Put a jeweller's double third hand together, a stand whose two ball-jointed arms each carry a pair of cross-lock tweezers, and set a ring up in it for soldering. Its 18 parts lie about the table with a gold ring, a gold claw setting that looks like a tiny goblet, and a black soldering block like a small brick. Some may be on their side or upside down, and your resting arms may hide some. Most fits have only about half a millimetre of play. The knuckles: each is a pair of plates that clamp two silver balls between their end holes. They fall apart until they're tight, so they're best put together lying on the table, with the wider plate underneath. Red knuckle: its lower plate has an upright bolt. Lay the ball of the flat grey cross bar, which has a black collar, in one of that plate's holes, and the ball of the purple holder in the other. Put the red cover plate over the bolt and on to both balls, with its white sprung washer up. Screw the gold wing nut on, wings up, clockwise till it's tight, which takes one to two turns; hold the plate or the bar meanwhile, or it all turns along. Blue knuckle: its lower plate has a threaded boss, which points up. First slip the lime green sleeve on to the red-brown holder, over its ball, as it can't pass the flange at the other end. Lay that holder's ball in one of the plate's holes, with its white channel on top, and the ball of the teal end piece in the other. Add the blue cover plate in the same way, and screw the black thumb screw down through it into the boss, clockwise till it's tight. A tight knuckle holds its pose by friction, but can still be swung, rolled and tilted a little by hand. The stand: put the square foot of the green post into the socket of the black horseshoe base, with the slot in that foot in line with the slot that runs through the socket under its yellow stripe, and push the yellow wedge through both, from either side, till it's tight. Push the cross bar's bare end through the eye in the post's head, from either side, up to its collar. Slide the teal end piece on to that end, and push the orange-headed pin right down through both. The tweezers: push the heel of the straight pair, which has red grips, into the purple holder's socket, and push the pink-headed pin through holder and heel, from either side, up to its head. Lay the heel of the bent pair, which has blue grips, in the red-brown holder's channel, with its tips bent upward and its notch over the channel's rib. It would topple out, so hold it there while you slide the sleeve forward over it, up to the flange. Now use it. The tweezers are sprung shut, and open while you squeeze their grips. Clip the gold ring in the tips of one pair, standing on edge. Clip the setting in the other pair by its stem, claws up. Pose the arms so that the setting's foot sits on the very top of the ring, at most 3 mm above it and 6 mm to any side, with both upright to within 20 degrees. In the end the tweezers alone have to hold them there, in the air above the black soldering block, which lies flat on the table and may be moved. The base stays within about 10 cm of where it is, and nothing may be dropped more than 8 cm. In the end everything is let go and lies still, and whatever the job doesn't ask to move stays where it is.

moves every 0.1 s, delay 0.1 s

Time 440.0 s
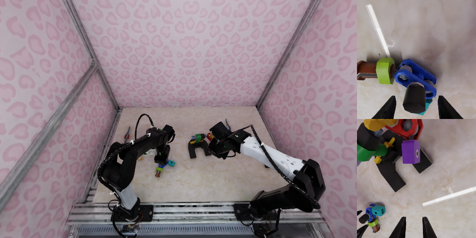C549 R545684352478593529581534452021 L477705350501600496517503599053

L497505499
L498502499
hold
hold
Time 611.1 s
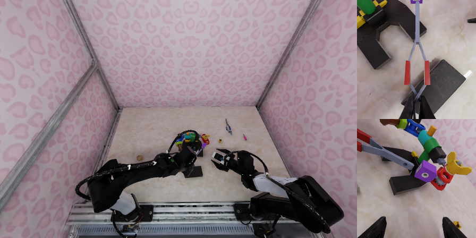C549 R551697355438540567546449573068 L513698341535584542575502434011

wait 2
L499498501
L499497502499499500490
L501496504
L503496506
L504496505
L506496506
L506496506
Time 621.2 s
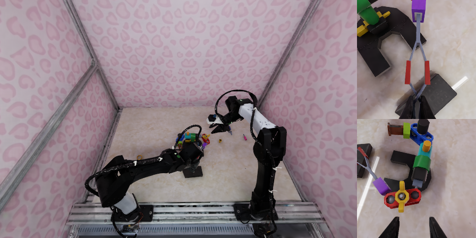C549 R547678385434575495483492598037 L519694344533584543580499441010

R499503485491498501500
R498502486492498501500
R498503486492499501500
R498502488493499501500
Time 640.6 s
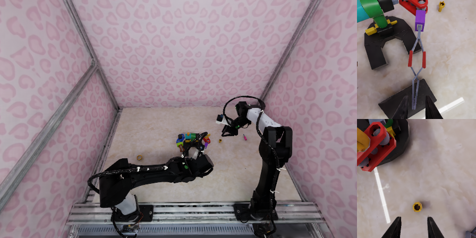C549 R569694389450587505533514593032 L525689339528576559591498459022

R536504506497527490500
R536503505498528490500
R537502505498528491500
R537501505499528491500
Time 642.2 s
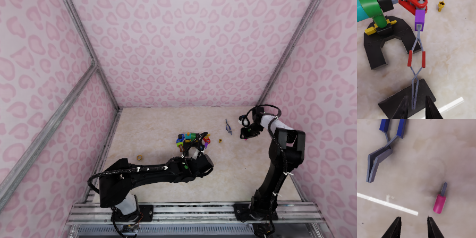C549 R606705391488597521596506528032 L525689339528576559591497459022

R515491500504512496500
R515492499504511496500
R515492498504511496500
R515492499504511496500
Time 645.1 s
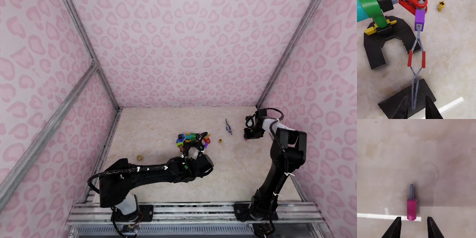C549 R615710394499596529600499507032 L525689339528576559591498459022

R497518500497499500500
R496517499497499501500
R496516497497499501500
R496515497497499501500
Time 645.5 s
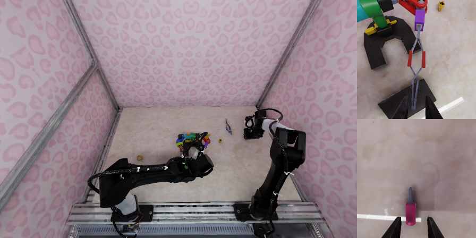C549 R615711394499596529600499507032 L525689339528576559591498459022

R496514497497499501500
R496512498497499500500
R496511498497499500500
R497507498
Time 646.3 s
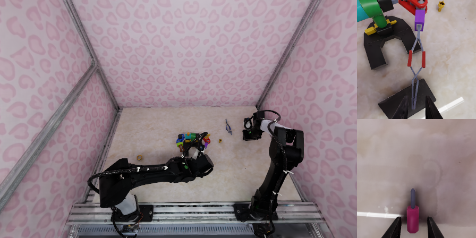C549 R614714394499596527600499508023 L525689339528576559591498459022

R500500499500500500487
R500500500500500500490
R500500499500500500490
R499500499500500500490
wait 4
R498485499499499501490 L505499506506502498500
R497470499 L510498511513504495500
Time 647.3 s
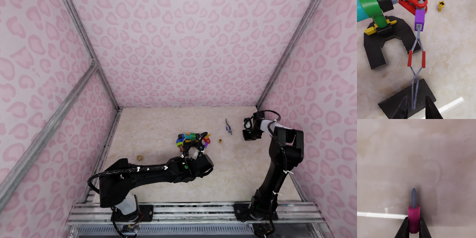C549 R614714394499596527600499508012 L525689339529576559591498459022

R497467500 L511497512514504495500
R488458501501494501490 L513492516516504493500
R479453500502490501490 L517486519517504491500
R472449498502487502490 L517486520518504491500
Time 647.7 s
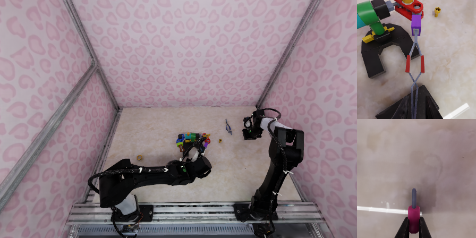C549 R612711392497598522600501510012 L527691341534569564589500454022

R465452495503483503490 L513488515514503493500
R462458490502481504490 L511489511510502495500
R463466487501482505490 L507493508506500496500
R461471485501481505490 L504496507504499498500
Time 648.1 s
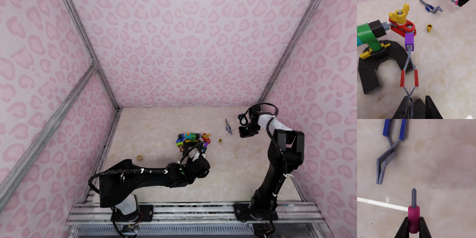C549 R601701390493598520597502524012 L530688344541559570587499450022

R460473484501480506490 L501500505
R463475484501481505490 L500501504
R462478480500480506490 L500502504
R462481476500479506490 L500504503
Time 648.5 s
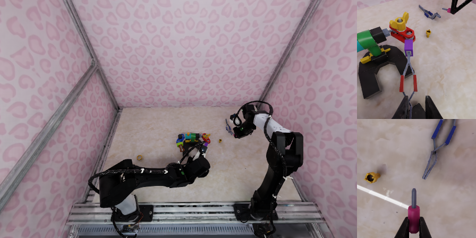C549 R589697386486598517591505541012 L531687344542556571587499450022

R466483477500481506490 L500504502
R465483475500480507490 L499502501
R464483474500480507490
R468484476500481507490
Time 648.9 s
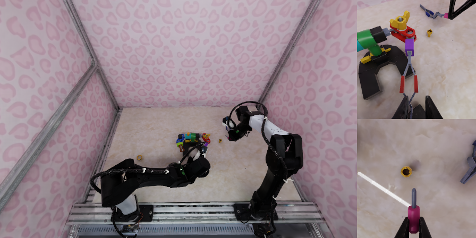C549 R578696380480597512582510557012 L531688345541556572587500451022

R467485473500480507490
R467487471500480507490
R470488473500482507490
R472489474500482507490
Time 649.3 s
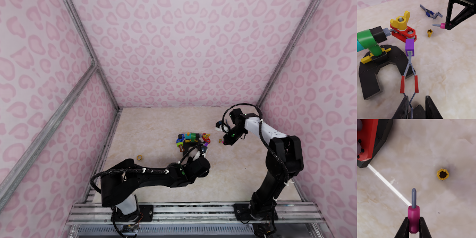C549 R568696372475597505569514571012 L531688345541556572587500451022

R476490477500484508490
R478491478500485507490
R480490480501487507490
R484488486501490506490
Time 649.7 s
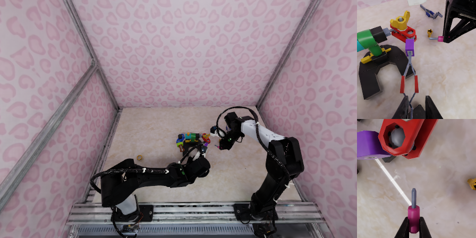C549 R561697365472596499558518580012 L531688345541556572587500451022

R486488492502492506490
R486489497502494506490
R486490498502495506490
R486491499502495505490
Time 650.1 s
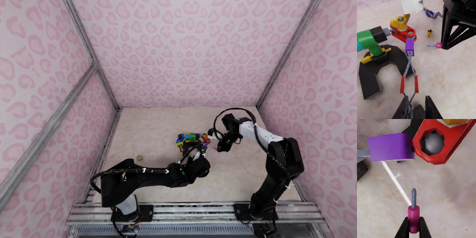C549 R558697362471596497552519583012 L531688345541556572587500451022

R486492500501496505490
R486493500501496505490
R487494501501497505490
R490494502500498504490
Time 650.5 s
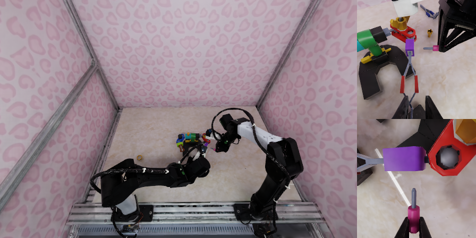C549 R555697361470595497550518585012 L531688345541556572587500451022

R493494502500498504490
R494494501500499504490
R494494502500499504490
R494493502500499504490
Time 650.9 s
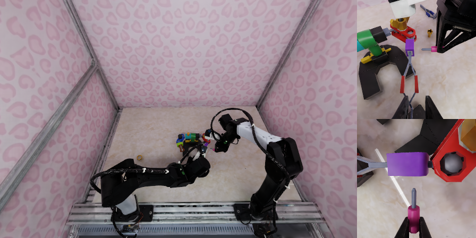C549 R554697361469595497549518585012 L531688345541556572587500451022

R495494502500499503490
R497494502
R498496501
hold
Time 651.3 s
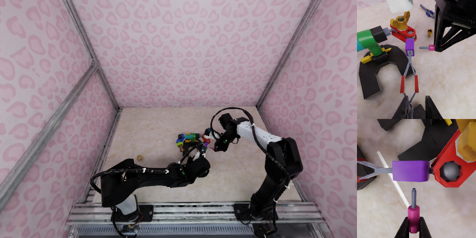C549 R553696362467594497548519586012 L531688345541556572587500451022

hold
hold
hold
hold
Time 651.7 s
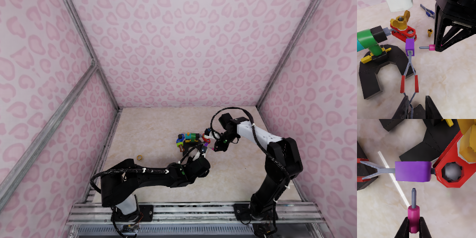C549 R553695362466594497548520586012 L531688345541556572587500451022

R498500502500500501490
R495499503
R495499503499500502490
R494499502
R494500501
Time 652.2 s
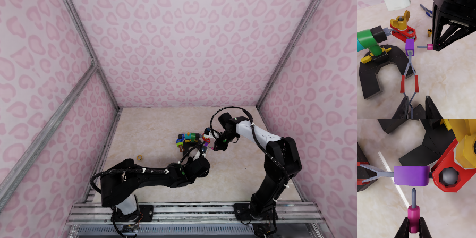C549 R552695363465594497547520586012 L531688345541556572587500451022

R493500501
R493500502
R494500501
R497500500
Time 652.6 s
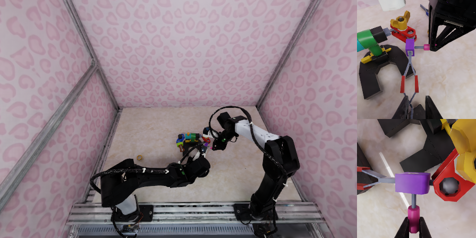C549 R550695363465594496546521586012 L531688345541556572587500451022

R498500500
hold
hold
hold
R496499502
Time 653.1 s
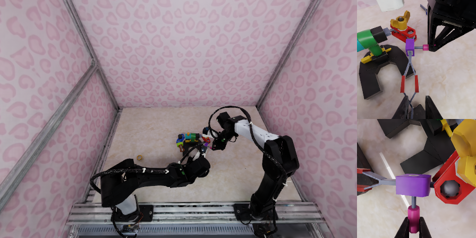C549 R550695363465593496546521586012 L531688345541556572587500451022

R493499504501499500490
R491500505501499501490
R492500505
R493500505502500502490
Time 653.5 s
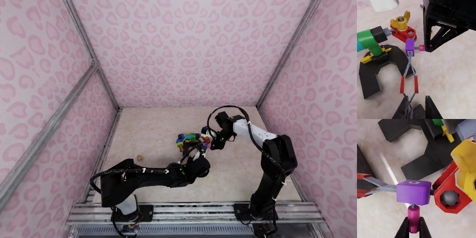C549 R548695364465593496546521586012 L531688345541556572587500451022

R493500505502500503490
R492499505502501503490
R489497504502501503490
R490497504502500503490
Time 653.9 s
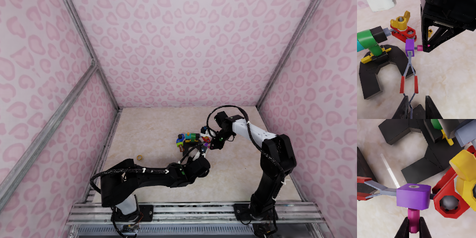C549 R547695365464593496546522586012 L531688345541556572587500451022

R492497504502500503490
R493497505502499503490
R493497505502499503490
R493498505502499503490
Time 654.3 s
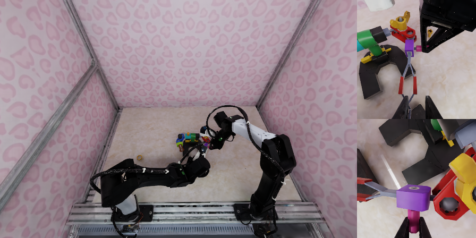C549 R546695365464593496547522585012 L531688345541556572587500451022

R493498504503499503490
R494498504503499503490
R494498504503499503490
R494498504503499503490
R494498504502499503490
R494498504502499503490
R494498504502499503490
R495498504502499503490
R495498504502499503490
R495498504502499502490
R495498504502499502490
R495498504502499502490
R495498504502499502490
R496498504502499502490
R496498504502499502490
R496498503502499502490
R496498503502499502490
R497499502501499499490
R499499501501499496490
R499499501501499496490
R499499502501499496490
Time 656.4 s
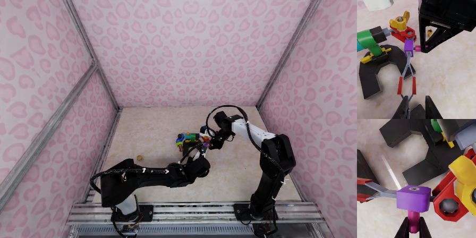C549 R546695365464593495548523585012 L531688345541556572587500451022

R500500502502500499490
R500502502504501502490
R500502502504501502490
R500501503504500502490
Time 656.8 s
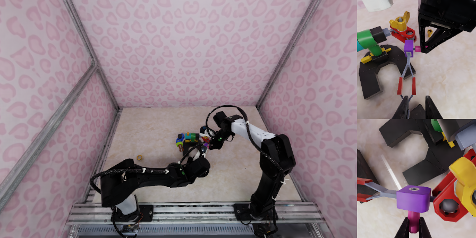C549 R546695364464593496548522585012 L531688345541556572587500451022

R499500502502503500490
R497500501501506500490
R498500501502505500490
R500500500502504499490
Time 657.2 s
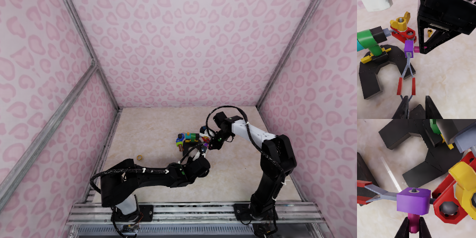C549 R545695365463593497550522584012 L531688345541556572587500451022

R502499500500502496490
R503498501498501493490
R503498501499501493490
R503498501499501494490
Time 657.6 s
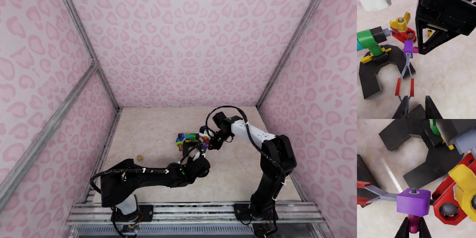C549 R544695364464593497551523583012 L531688345541556572587500451022

R502499502502500498490
R501498504503498501490
R501498504503498501490
R501499504503498501490
R500499503503499500490
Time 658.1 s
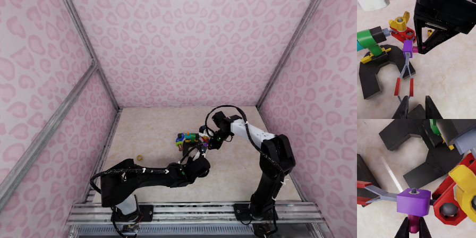C549 R544695365464593497551522583012 L531688345541556572587500451022

R500499503503499501490
R501499503503499501490
R500499503
R500499503
R500498503
R500498504503499501490
R500498503
R500498503503499500490
R500498503
R501499503
R500499501501499500490
R500500499500500500490
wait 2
R500500499500500500514
R500500499500500500512
R500500499500500500510
R509503495497501495500
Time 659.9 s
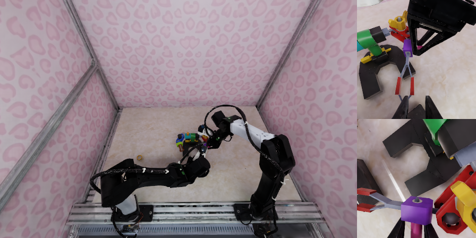C549 R542694366461592498549522584023 L531688345541556572587500451022

R509503495497501496500
R509503495498501496500
R513494496498501496500
R518485497498501496500
R521476497498501496500
